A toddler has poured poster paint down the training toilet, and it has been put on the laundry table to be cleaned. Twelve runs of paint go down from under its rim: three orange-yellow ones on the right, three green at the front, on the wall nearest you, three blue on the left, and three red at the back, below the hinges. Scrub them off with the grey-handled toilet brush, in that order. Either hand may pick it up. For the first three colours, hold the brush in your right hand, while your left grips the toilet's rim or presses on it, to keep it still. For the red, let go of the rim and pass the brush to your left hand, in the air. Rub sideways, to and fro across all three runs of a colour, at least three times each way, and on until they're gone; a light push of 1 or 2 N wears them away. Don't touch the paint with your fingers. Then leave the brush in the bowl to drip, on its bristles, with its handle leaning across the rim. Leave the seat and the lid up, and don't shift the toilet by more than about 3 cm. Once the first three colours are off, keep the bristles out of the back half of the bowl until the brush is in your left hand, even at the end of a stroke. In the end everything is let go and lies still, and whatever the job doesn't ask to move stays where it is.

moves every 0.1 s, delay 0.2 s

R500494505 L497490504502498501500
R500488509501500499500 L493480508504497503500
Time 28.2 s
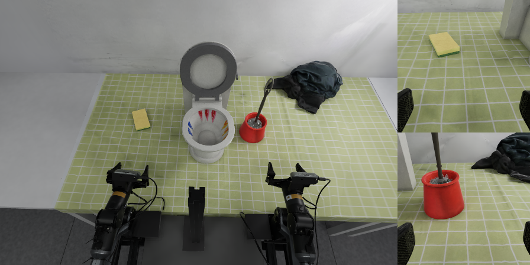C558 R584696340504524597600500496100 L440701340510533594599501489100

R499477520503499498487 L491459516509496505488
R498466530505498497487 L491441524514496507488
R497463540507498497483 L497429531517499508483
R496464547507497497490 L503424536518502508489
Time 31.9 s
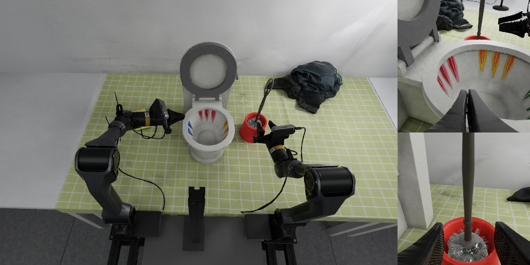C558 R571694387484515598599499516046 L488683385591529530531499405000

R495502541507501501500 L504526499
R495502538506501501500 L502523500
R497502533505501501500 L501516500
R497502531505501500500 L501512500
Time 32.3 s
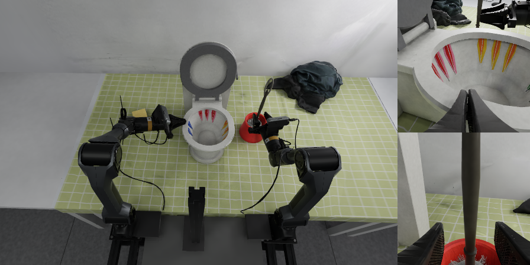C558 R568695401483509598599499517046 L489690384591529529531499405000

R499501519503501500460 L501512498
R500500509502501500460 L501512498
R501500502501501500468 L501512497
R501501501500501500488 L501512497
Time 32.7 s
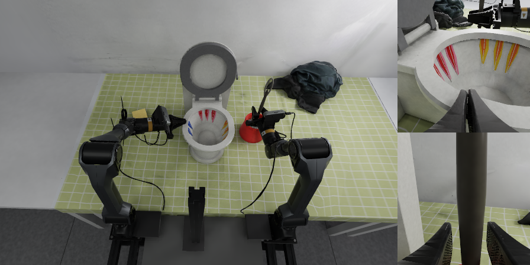C558 R567695410483504598599499517012 L489691385591527530531500405000

R501501501500501500492 L501511498
R501501501500501500492 L501512498
R501501500500501499492 L500511498
L500511498
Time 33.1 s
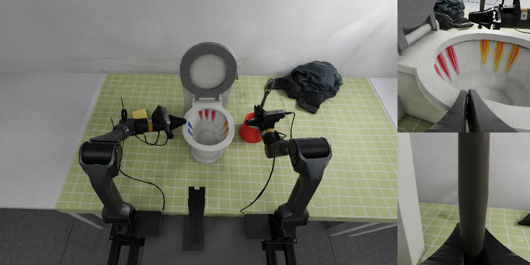C558 R567695410484504599599499517009 L489691385591526531532500405000

L501511497
L501511498
L501510497
L501510497
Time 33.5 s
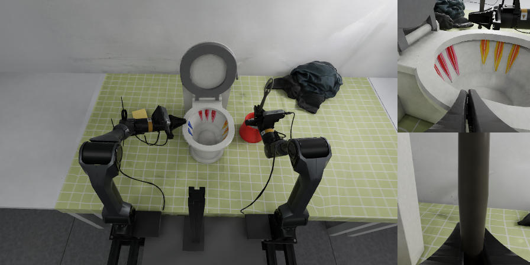C558 R567695410484504599599499516009 L489691385591526531532500405000

L501510497
L501510497
L501510497
R500489500 L501510497
R500478500 L501510497
R500458500 L501510497
R499439501 L501510497
R499427501 L501510497
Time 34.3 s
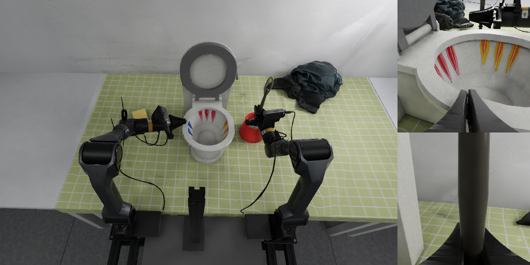C558 R567693410484506599599498516009 L489691385591526531532500405000

R499424500 L501510497
R490427499502498502492 L501510497
R482430498503497502492 L501510497
R461441494506495502492 L501510497
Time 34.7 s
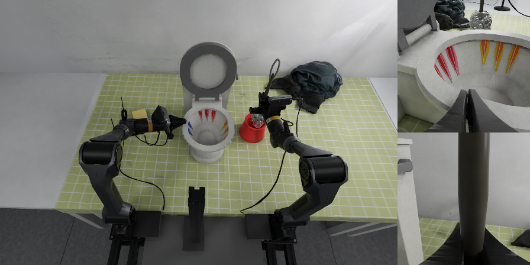C558 R567672411485505599599498515009 L489691385591526531532500405000

R443450491508494502492 L501510497
R435456485509494502492 L501510497
R434456480509496502492 L501510497
R435461474506496502492 L501510497
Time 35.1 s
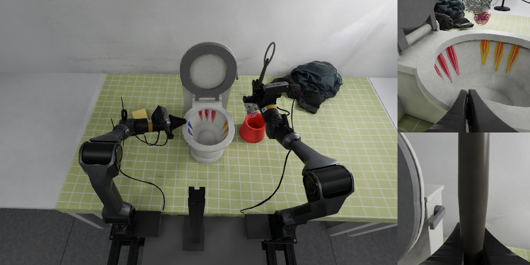C558 R550655409478498598598498522009 L489691385591526531532500405000

R435466470504496503492 L501510497
R436479466500495502492 L501510497
R436490464496494501492 L501510497
R447510468494493500492 L501510497
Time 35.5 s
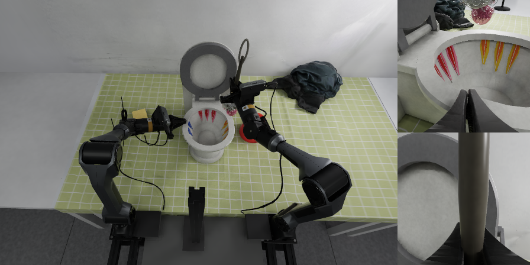C558 R529648402472496596596497528009 L489691385591526531532500405000

R458526473493493499492 L501510497
R484540487496495500492 L501510497
R506550498 L501510497
R519553505 L501510497
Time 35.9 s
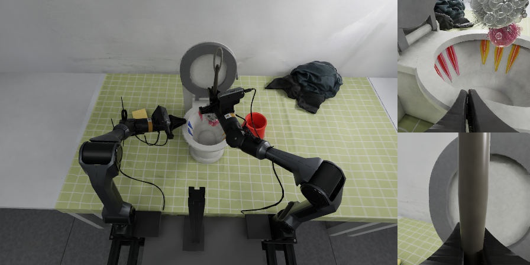C558 R511652392464502593593498536009 L489691385591526531532500405000

R523549507 L501510497
R523533505502499503492 L501510497
R522519503502499503492 L501510497
R514504501502499502492 L501510497
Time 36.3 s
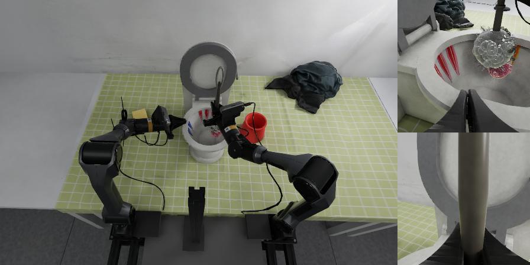C558 R518673393464506593593498536009 L489691385591526531532500405000

R507497500502499502492 L501510497
R503496500 L501510497
R503496500 L501510497
R504496500 L501510497
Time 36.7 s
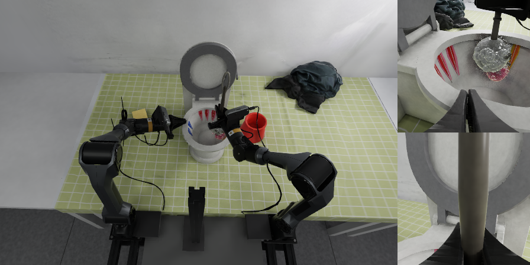C558 R520675393463505593593500537009 L489691385591526531532500405000

R504496500 L501510497
R503496500 L501510497
R503497500 L501510497
R502497500 L501510497
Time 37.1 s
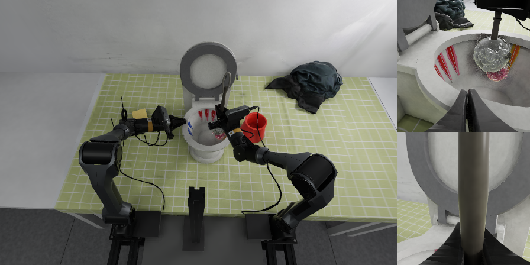C558 R521675393462505593593501538009 L489691385591526531532500405000

R502498500 L501510497
R502499500 L501510497
L501510497
L501510497
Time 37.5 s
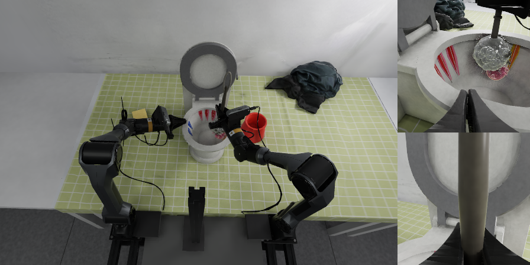C558 R521674393463504593593501537009 L489691385591526531532500405000

L501510497
L501510497
R500500505 L501510497
R500500509 L501510497
R496500516 L501510497
R492501522 L501510497
R497503508 L501510497
R505503492 L501510497
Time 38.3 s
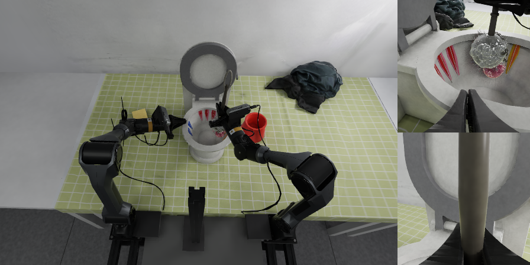C558 R521673396463502593593500537009 L489691385591526531532500405000

R507504478 L501510497
R505504471 L501510497
R502506469 L501510497
R500507468 L501510497
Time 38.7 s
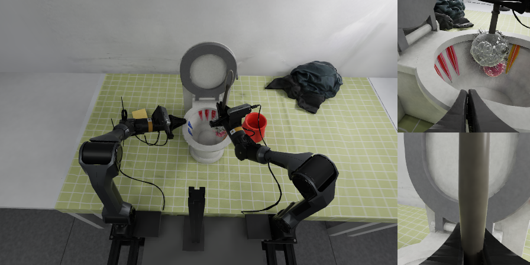C558 R522672391462501592592500538009 L489691385591526531532500405000

R494508471 L501510497
R489508474 L501510497
R494507492 L501510497
R500504508 L501510497
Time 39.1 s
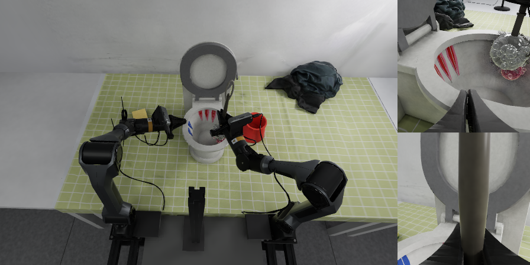C558 R521673382463502593593498537009 L489691385591526531532500405000

R502503522 L501510497
R499504530 L501510497
R496506534 L501510497
R494506535 L500510497
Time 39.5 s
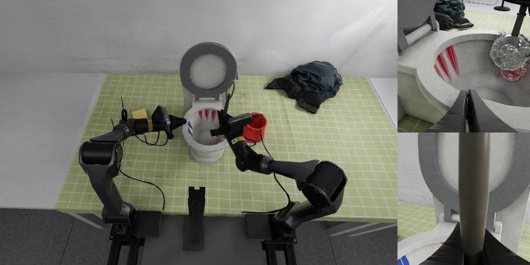C558 R522672385463501593593500537009 L489691385591526531532500405000

R491506531 L500510497
R489506527 L500510497
R496506508 L500510497
R504505491 L500510497
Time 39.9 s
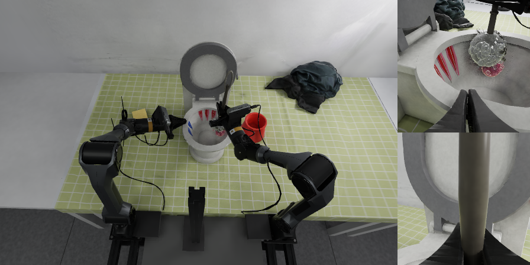C558 R521673395463502593593500537009 L489691385591526531532500405000

R507504479 L500510497
R505504471 L500510497
R502505469 L500510497
R500506468 L500510497
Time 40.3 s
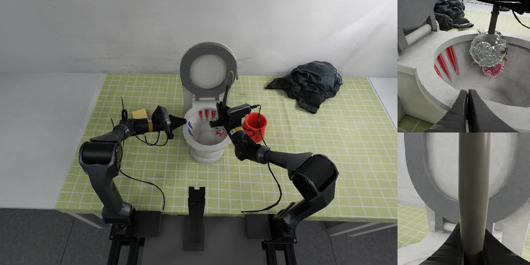C558 R522672392462501593593500538009 L489691385591526531532500405000

R494507471 L500509497
R489507474 L500509497
R493506492 L500510497
R500504508 L500510497
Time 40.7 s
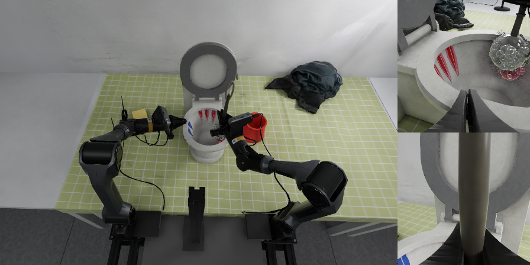C558 R522673383463502593593498537009 L489691385591526531532500405000

R501502522 L500509497
R499503531 L500510497
R496505534 L500510497
R494506535 L500509497
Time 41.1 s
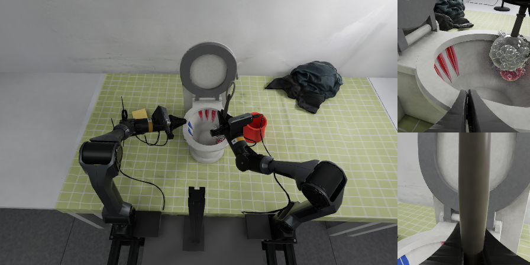C558 R522672387464501593593500536009 L489691385591526531532500405000

R491506531 L500509497
R488506527 L500510497
R495505508 L500510497
R503504492 L500510497
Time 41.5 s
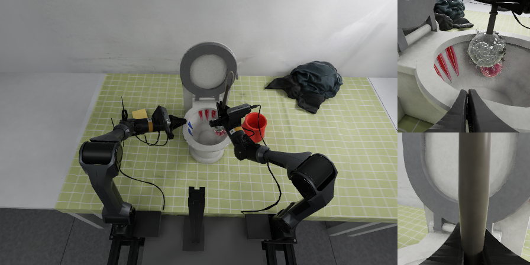C558 R521673396463502593593500537009 L489691385591526531532500405000

R504504486 L500510497
R502504485 L500510497
R499504491 L500510497
R499505495 L500509497
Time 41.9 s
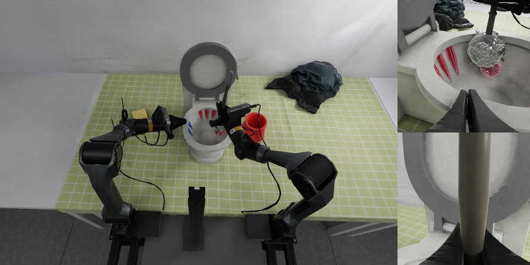C558 R522673394462502593593499538009 L489691385591526531532500405000

R499505498 L500509497
R498505498 L500510497
R498505498 L500510497
R498505498 L500509497
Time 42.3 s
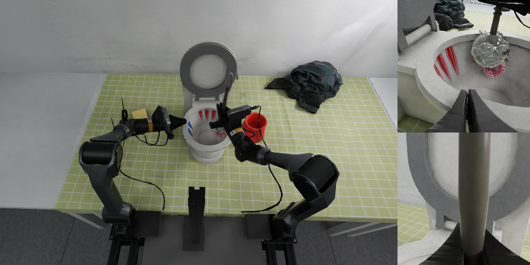C558 R522673393463502593593499537009 L489691385591526531532500405000

R498504498 L500509497
R499504499 L500510497
R499503499 L500510497
R499502499 L500509497
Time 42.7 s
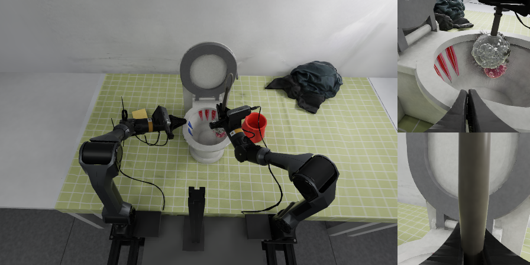C558 R522673393463502593593499537009 L489691385591526531532500405000

R499502500 L500510497
L500510497
L500510497
R502501491 L500510497
R505501483 L500510497
R505500475 L500510497
R503499471 L500510497
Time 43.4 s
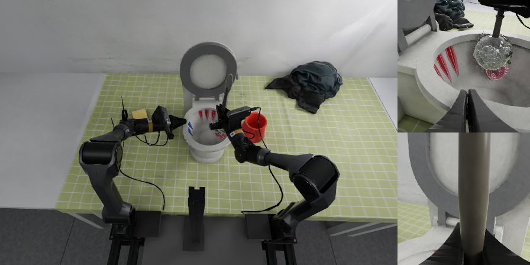C558 R522674390462504592592500538009 L489691385591526531532500405000

R498498473 L500509497
R493497476502502499492 L500510497
R498496495503502499492 L500510497
R505496511 L500510497
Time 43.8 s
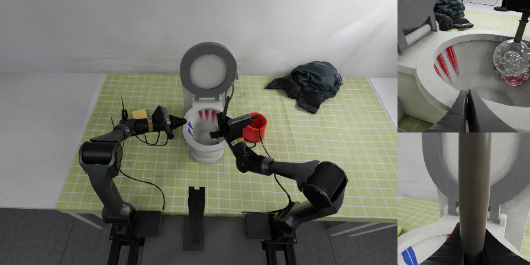C558 R521675382462505592592501538009 L489691385591526531532500405000

R505497524 L500510497
R503497532 L500509497
R499497536 L500510497
R497496537 L500510497
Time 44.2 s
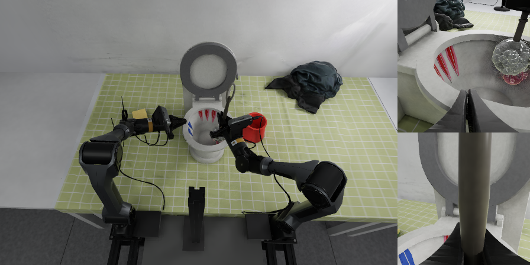C558 R522675385463504593593501536009 L489691385591526531532500405000

R495496533 L500510497
R492496529 L500510497
R499495510 L500509498
R507493493 L500510498
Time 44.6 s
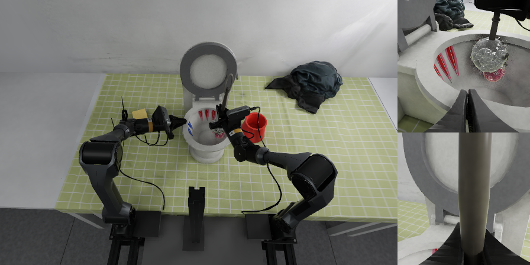C558 R521675394464505593593501536009 L489691385591526531532500405000

R509493480 L500510497
R508493472 L500509497
R505495470 L500509498
R503496470 L500510498
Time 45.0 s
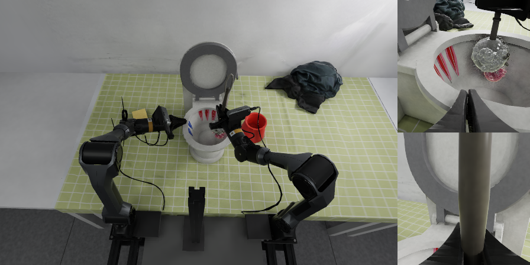C558 R522675392462505593593501538009 L489691385591526531532500405000

R498496473 L500510497
R493496477 L500509497
R498495495 L499510498
R504495511 L500509498
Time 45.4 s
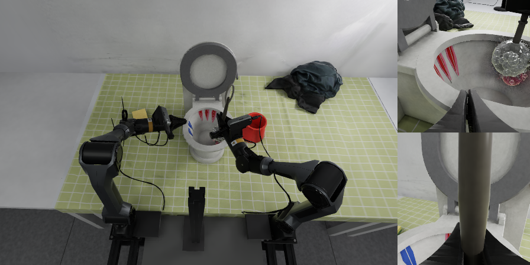C558 R521675381463505593593500537009 L489691385592526531532500405000

R505494524 L500509497
R503495532 L500510497
R499496536 L500510497
R497496537 L499510498
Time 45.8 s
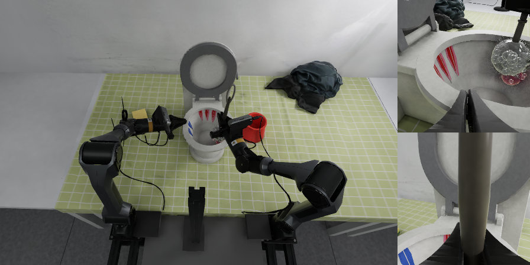C558 R522675385464504593593501536009 L489691385592526531532500405000

R495495533 L499510498
R492495529 L499509498
R499494510 L499509498
R507493493 L499509498
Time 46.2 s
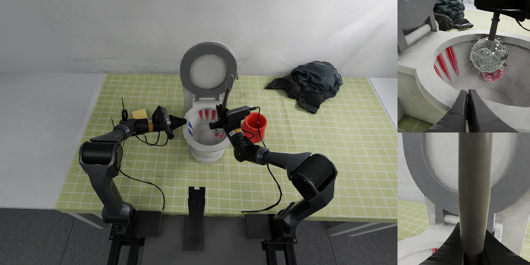C558 R521676395464505593593501536009 L489691385592526531532500405000

R509493480 L499509498
R508494472 L499509498
R504495470 L499509498
R503495470 L499509498
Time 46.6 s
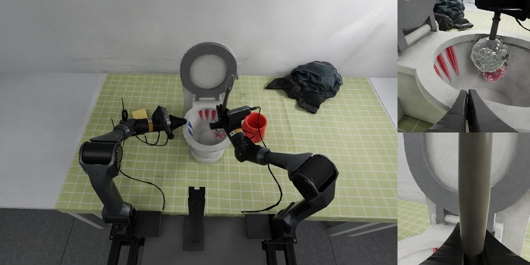C558 R522675390462505592593501538009 L489691385592526531532500405000

R497496473 L499509498
R492495476 L499509498
R484494490501493499492 L499509498
R479494502500486499492 L499509498
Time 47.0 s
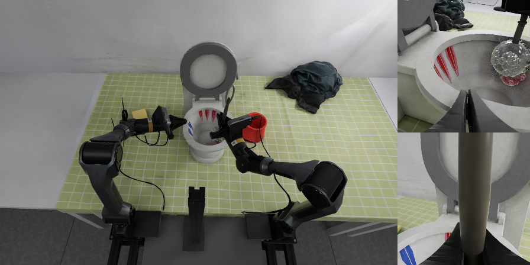C558 R521675381463505593593500537009 L489691385592526531532500405000

R474494505500478499492 L499509498
R470492502499473499492 L499509498
R469492497499471498492 L499509498
R471493493499471498492 L499509498
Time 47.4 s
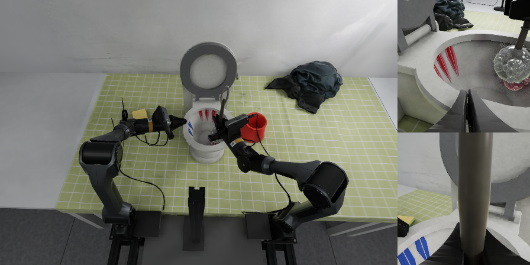C558 R517676381450509586587498550009 L489691385592526531532500405000

R472494490499471498492 L499509498
R473494488498471498492 L499509498
R472494486497469498492 L499509498
R471493484497466498492 L499509498
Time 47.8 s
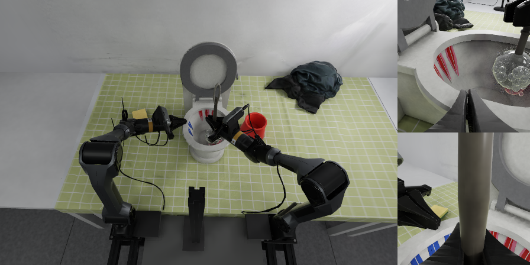C558 R509677379425515565565498576009 L489691385592526531532500405000

R473493479498467499492 L499509498
R477494474498469499492 L499509498
R483494474498476499492 L499509498
R489494476498482499492 L499509498
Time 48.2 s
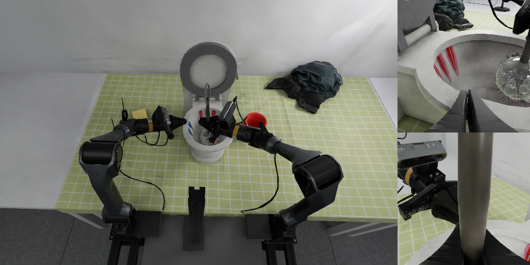C558 R501677374409519536537500593009 L489691385592526531532500405000

R493494484499489500492 L499509498
R496494492499494501492 L499509498
R496493496499497502492 L499509498
R497494497498498502492 L499509498
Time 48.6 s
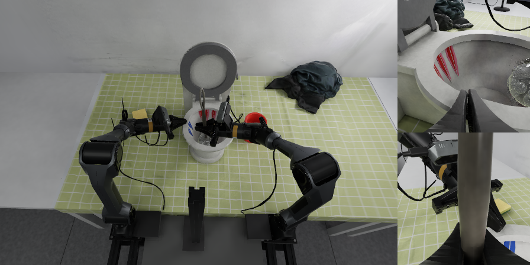C558 R499677369405521524524499597009 L489691385592526531532500405000

R497494497499498502492 L499509498
R496494497499498502492 L499509498
R497494497499498502492 L499509498
R497495497 L499509498
R498497498 L499509498
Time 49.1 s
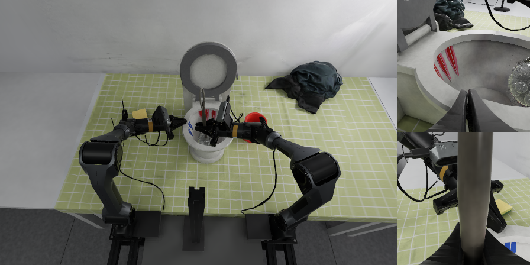C558 R499677369405521523524500597009 L489691385592526531532500405000

R499498499 L499509498
R499499499 L499509498
L499509498
L499509498
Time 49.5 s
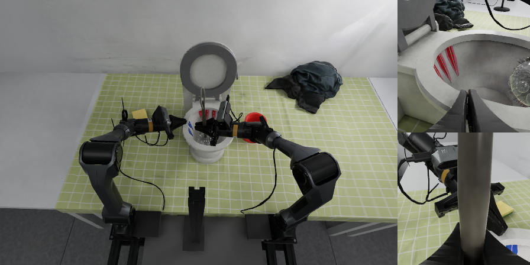C558 R499676369405520522523500597009 L489691385592526531532500405000

L499509498
R516500501 L499509498
R533500503 L499509498
R536500508 L499509498
R533503514 L499509498
R513503505 L499509498
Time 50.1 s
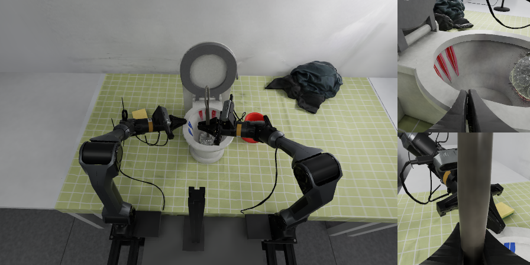C558 R505675369404518521521502598009 L489691385592526531532500405000

R498503496 L499509498
R483503492 L499509498
R475504492 L499509498
R471505499 L499509498
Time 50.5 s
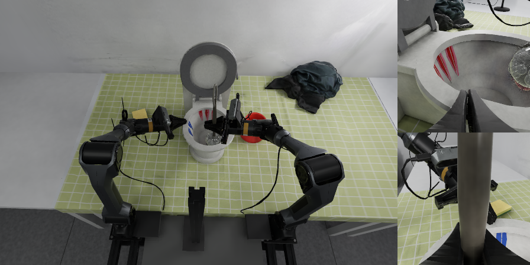C558 R506674369404519520520502598009 L489691385592526531532500405000

R470505505500503499492 L499509498
R472505511 L499509498
R475505515 L499509498
R492504505 L499509498
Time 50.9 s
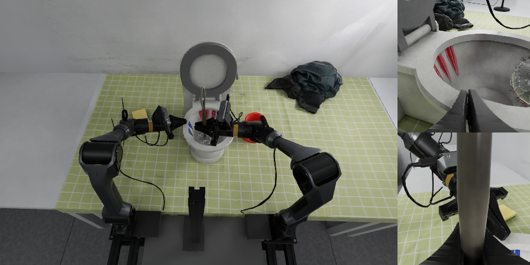C558 R498674368404519521521500598009 L489691385592526531532500405000

R507504494 L499509498
R521503490 L499509498
R530504491 L499509498
R533504497 L499509498
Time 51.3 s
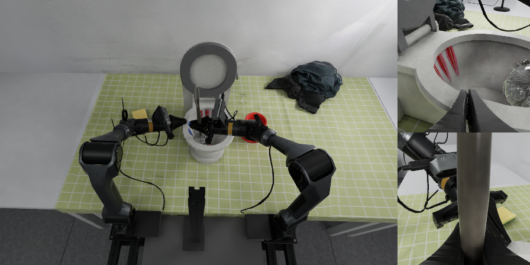C558 R496675369404519522522500598009 L489691385592526531532500405000

R534505503 L499509498
R531505511 L499509498
R528504515 L499509498
R512504506 L499509498
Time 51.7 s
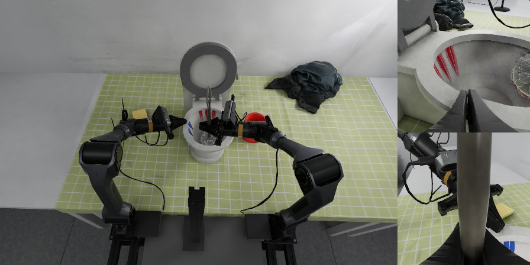C558 R504674368404518521521502598009 L489691385592526531532500405000

R498503497 L499509498
R484504493501502498492 L499509498
R475504493501502498492 L499509498
R471505499500502498492 L499509498
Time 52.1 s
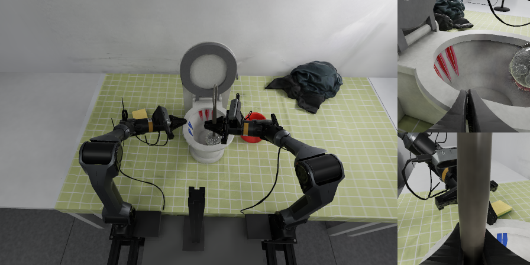C558 R507674369404518520520502598009 L489691385592526531532500405000

R469505504500503498492 L499509498
R472505510 L499509498
R475505515499502499492 L499509498
R492505505 L499509498
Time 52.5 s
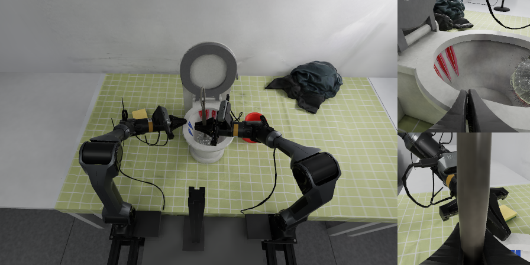C558 R498674368404519520521500598009 L489691385592526531532500405000

R507504495 L499509498
R521504491 L499509498
R530504491 L499509498
R533504497 L499509498
